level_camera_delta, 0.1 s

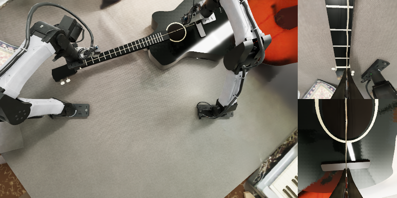R 278 689 449, -2 99 10, -37 -10 92, 1. L -298 692 229, -4 100 -3, 36 -1 -93, 1. Camera 825, 4 100 8, 100 -4 0

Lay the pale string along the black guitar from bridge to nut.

R500503508499501502499 L499498511502501497499
